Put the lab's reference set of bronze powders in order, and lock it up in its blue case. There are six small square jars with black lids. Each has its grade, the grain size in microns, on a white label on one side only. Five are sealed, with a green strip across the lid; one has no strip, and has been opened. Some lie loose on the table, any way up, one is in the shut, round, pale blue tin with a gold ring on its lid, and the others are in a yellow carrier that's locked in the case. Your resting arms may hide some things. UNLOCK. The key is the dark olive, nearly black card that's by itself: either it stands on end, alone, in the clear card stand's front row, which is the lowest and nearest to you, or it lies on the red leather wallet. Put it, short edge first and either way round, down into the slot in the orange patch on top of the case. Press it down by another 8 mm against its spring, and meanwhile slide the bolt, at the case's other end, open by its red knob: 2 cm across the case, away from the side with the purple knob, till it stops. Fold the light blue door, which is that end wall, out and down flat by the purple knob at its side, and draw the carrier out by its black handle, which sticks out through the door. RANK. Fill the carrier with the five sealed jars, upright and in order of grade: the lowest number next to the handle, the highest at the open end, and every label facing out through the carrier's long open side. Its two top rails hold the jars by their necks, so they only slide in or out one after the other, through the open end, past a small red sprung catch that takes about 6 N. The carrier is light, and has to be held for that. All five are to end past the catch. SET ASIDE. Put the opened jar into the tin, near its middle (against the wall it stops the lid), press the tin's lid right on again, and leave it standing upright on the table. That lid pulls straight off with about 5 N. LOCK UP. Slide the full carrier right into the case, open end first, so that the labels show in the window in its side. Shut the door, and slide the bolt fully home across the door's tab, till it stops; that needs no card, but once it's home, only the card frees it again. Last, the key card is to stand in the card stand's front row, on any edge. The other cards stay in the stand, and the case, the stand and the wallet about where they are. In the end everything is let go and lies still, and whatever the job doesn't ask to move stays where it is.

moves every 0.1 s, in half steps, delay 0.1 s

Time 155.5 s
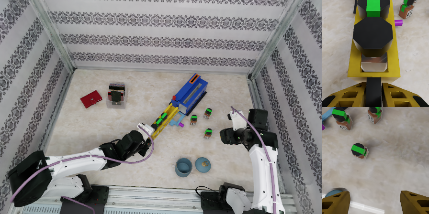C558 R578696339488586549598501522050 L489711341549560563579501438012

L501478482504578494490
L507484472504586494490
L515482473504592492490
L519474477505594488490
L525466487505596484490
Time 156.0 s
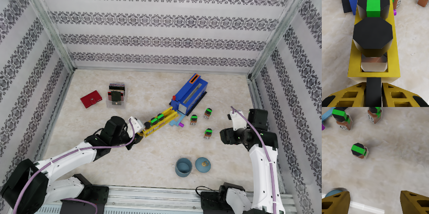C558 R578696339488586549598501522050 L479711346564563544556501417012

L532456496505598480490
L530448500507598476490
L526450497505598476490
L527458477501578474490
L528466459495558474490
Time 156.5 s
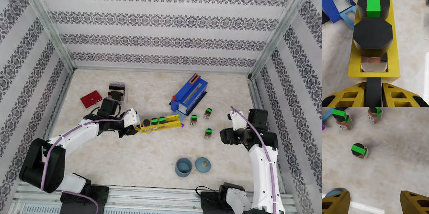C558 R578696339488586549598501522050 L477710353573566518522503402012

L529470446489540473490
L530470454487530473490
L532466464486524471490
L533464470486522471490
L531466472485518473490
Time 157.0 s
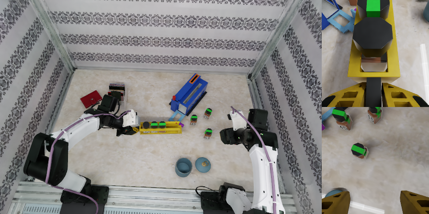C558 R578696339488586549598501522050 L476710351575566507504506400012

L527468475487516475490
L523470475489512477490
L519476477489510479490
L515480481491508482490
L513484485493506486490
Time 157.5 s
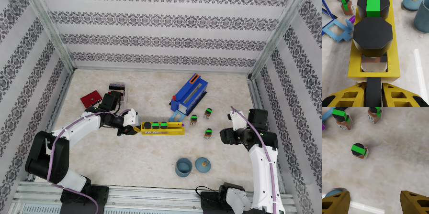C558 R578696339488586549598501522050 L479708350579561501500502400012

L509488489495504490490
L506492494496502494490
L504496496
hold
hold
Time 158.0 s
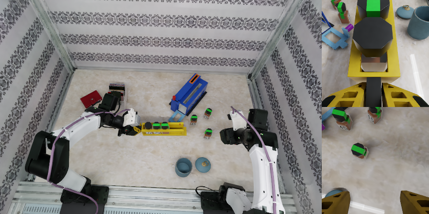C558 R578696339488586549598501522050 L480706348582556498497500400012

hold
hold
R480504503502486502500 L500518500
R460508506502474504500 L500534500
R416520510506448508500 L500550500500500504490
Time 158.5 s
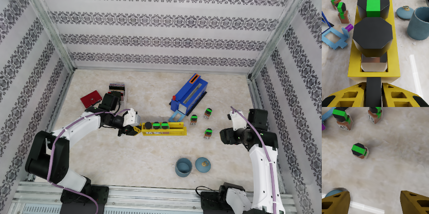C558 R577696340487586549597501524050 L480706348582556498497499400012

R383528516509426512500 L500560500
R361534521513412515500 L500566498504500506490
R357532525515408517500 L500566500506500506490
R353530526519408519500 L500564502508500508490
R351526526523406523500 L498566506508498508490
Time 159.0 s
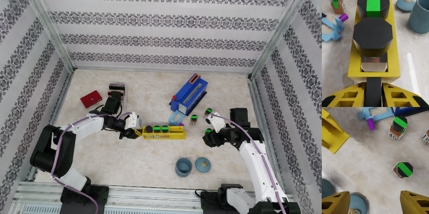C558 R554702341459583539575506566050 L481715348582557495497496400012

R351526526523408525500 L498566506511498509490
R351526526526408529500 L496570506511498509490
R351522524526410531500 L496568506511498511490
R349510526530410537500 L494568506511498511490
R391490528528436531500 L494558506511498513490
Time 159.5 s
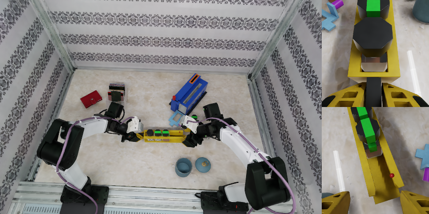C558 R526712344433574511526509596050 L481724348581559494496496400012

R435478521523462523500 L494550504511498513490
R471476512515482515500 L494542504511498515490
R482480509509490512500 L494542502509498516490
R486484509504494508500 L492536500507496514490
R488486507504494508500 L490532501507496512490
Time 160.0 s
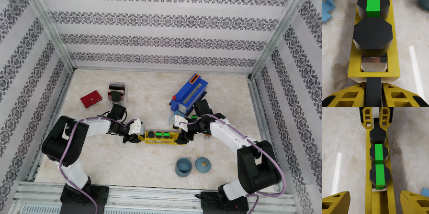C558 R517712346425566504506501600050 L482730348578562495496497400012

R492490506502496506500 L490524503509496510490
R494498502 L490524501506498508490
R498504500 L490524499506498508490
R500504500 L490524499506498508490
L490520499504498508490
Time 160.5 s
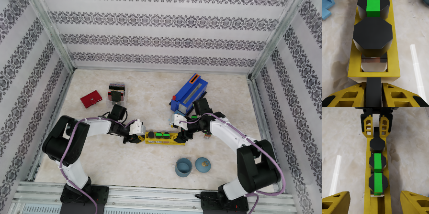C558 R515710347423564503504500600050 L482731348577564496496498400012

L494514500504498506490
L498506504
L498506500
L496506500
L496504498
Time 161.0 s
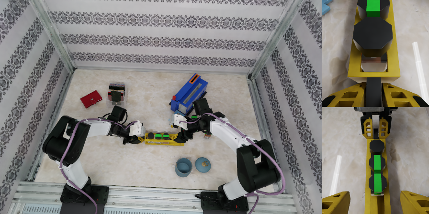C558 R515710347423564503503500600050 L481732348576565498497500400012

L496506498
L496504498
L496504498
L496504498
L496504498
L496504498
R496512500 L496504498
R494524502 L496504498
R488542505 L496504498
R482554505 L496504498
R482560499 L496504498
R482554497 L496504498
